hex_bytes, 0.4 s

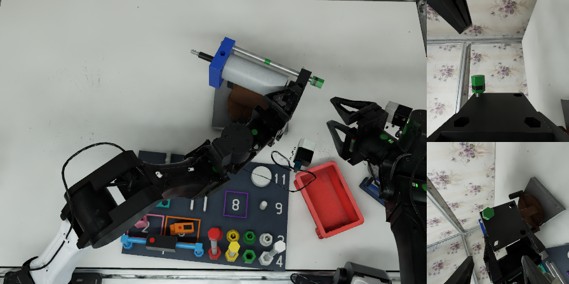R 242 785 345, -52 41 75, 5 89 -45, 52. L 169 835 395, 71 0 70, -1 100 1, 79. Camera 990, 1 94 34, 100 -1 0

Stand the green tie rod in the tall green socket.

8E58268E08658429696AF800800800800800800949
